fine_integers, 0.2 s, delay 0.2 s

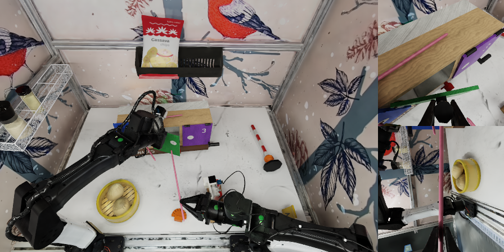R 98 -28 216, 30 93 -23, -13 -19 -97, 5. L 366 60 250, 68 -39 -62, -50 -87 -1, 17. Camera -116 -31 883, 63 -2 -77, -1 -100 2
9772,-2754,21581,-17695,3420,-1805,515,36637,6007,24975,25583,-6871,12347,1733

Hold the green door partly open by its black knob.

9773,-2761,21579,-17692,3419,-1808,0,35288,7076,24801,25762,-6890,12000,0
